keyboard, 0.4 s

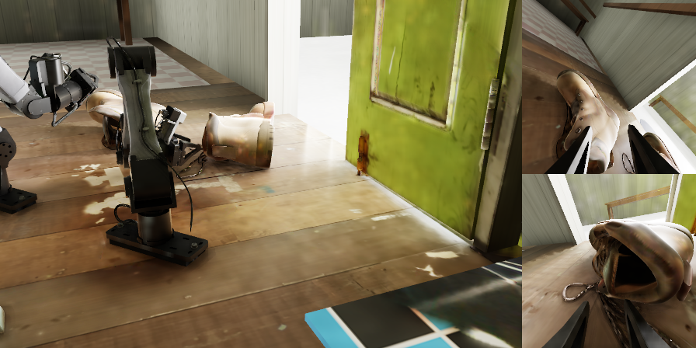R -190 440 1300, 74 10 66, 64 17 -75, 46. L -473 290 1372, 18 0 98, 74 -66 -13, 48. Camera 493, 0 38 93, 100 0 0

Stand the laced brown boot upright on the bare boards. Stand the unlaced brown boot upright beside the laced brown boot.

R> x1 L> d1 f19 s8 k5 q5 l14
